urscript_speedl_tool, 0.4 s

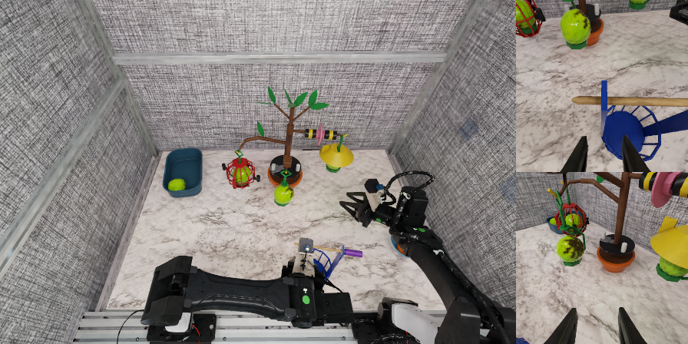R 281 673 446, -70 29 65, 67 -2 74, 40. L 114 691 254, 14 56 82, 99 -2 -15, 31. Camera 887, -1 77 64, 100 1 0

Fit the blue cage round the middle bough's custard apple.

speedl(in_tool([0.000, 0.000, 0.000, 0.00, 0.00, 0.00]), a=5) # right
rq_move(144) # right
speedl(in_tool([0.002, 0.000, 0.045, -0.01, 0.00, -0.01]), a=5) # left
rq_move(164) # left
